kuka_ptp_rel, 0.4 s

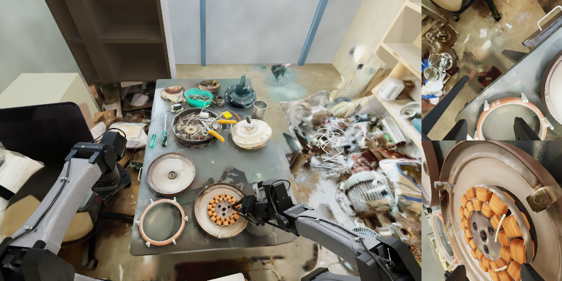R joints 22 77 33 -7 -28 55, 261 -115 69, 33 64 -69, -26 -64 -72, 51. L joints -7 89 85 -79 -12 -57, 298 313 186, 15 20 -97, 77 -63 -1, 44. Camera -43 16 825, 65 -4 -76, -4 -100 2

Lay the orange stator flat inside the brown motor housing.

R: PTP_REL {A1 -0.08, A2 0.16, A3 0.18, A4 -0.08, A5 -0.17, A6 -0.02}
R: GRIP(51.1)
L: GRIP(44.8)
